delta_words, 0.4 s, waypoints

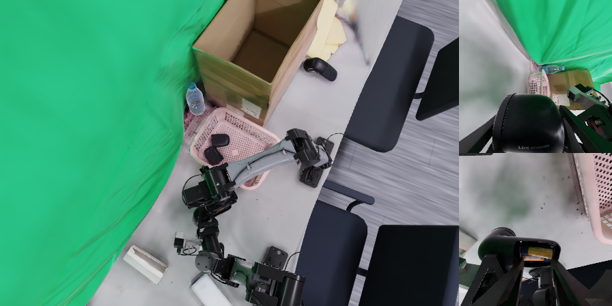R -33 1066 125, 0 99 -16, 88 7 47, 44. L -96 1098 95, -31 22 93, 13 -95 27, 76. Camera 1200, 0 96 27, 100 0 0

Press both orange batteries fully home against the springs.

R right 6 up 15 away 9 tipnear 1 ccw 20 tipleft 5 close 1 L left 7 up 2 ccw 1 tipleft 1 close 41
